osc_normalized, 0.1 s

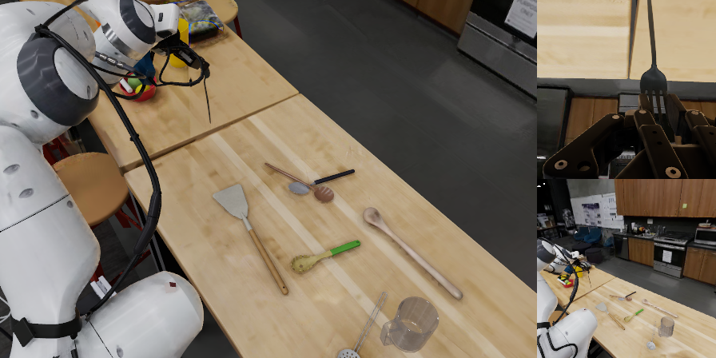R 571 534 224, 64 -13 -76, 19 98 0, 24. Camera -12 -292 919, 46 47 -75, 71 -71 0

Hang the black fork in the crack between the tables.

[0.008, -0.017, -0.003, 0.000, 0.000, 0.000, 1.00]
